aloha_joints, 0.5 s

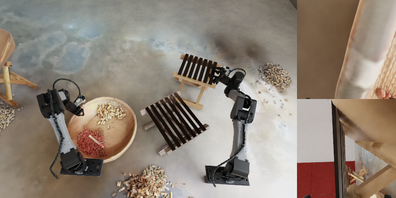R joints -13 172 131 40 -63 91, 671 -382 332, 64 77 -1, -3 1 -100, 71. L joints 30 162 107 -37 9 56, 404 584 89, 5 -16 -99, -44 -89 12, 75. Camera -98 31 1202, 51 2 -86, 5 -100 1
[0.526, 2.833, 1.867, -0.642, 0.162, 0.979, 0.80, -0.229, 2.998, 2.279, 0.699, -1.105, 1.580, 0.76]

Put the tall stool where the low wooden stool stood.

[0.526, 2.833, 1.867, -0.642, 0.162, 0.979, 0.80, -0.222, 2.989, 2.275, 0.698, -1.099, 1.566, 0.00]
